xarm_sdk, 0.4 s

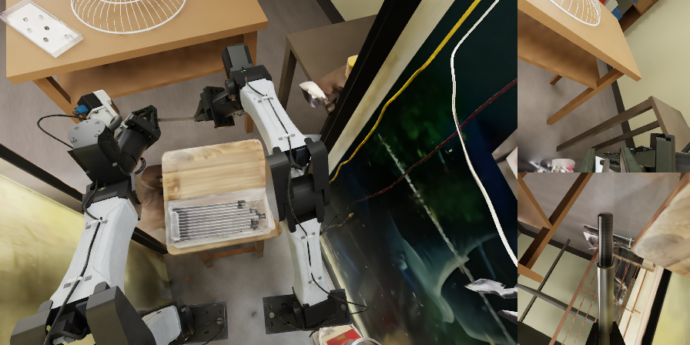R 493 89 131, 13 73 -67, -89 -21 -40, 7. L 448 184 225, 94 -22 -25, 2 -71 71, 19. Camera 62 -5 732, 40 -8 -91, -9 -99 4
right.set_servo_cartesian([493.1, 89.1, 131.0, -149.0, 38.5, -56.0])
right.set_gripper_position(68)
left.set_servo_cartesian([447.6, 184.3, 224.7, 109.5, -41.4, 63.4])
left.set_gripper_position(175)

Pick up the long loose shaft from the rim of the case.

right.set_servo_cartesian([493.4, 89.5, 134.3, -148.4, 38.4, -55.9])
right.set_gripper_position(0)
left.set_servo_cartesian([440.2, 171.8, 210.7, 111.1, -39.4, 58.8])
